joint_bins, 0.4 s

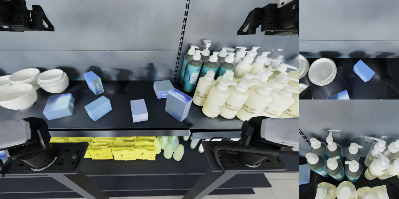R joints -19 53 65 -48 -16 -11, 278 -356 310, 83 0 -56, 1 -100 0, 92. L joints 17 52 66 -49 15 9, 275 351 314, 83 -2 -55, -1 -100 2, 92. Camera -165 3 404, 75 -2 -66, -2 -100 1

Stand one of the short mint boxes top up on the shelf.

128 128 128 128 128 128 255 120 119 92 148 121 123 255
